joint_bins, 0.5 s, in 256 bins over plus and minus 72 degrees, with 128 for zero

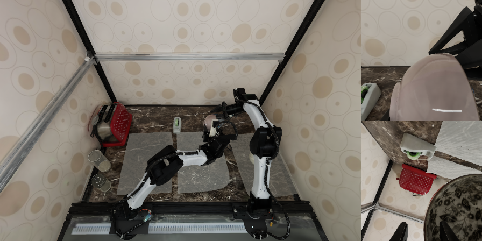R joints 3 130 127 -70 -58 86, 476 -137 200, 10 86 -51, -94 -8 -33, 32. L joints -61 129 89 27 -63 -10, 401 -114 182, 99 4 -10, 4 -100 -3, 58. Camera -124 64 881, 63 -1 -77, -1 -100 0

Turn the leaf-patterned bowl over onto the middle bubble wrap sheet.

122 141 155 104 145 89 85 127 125 124 126 128 137 47
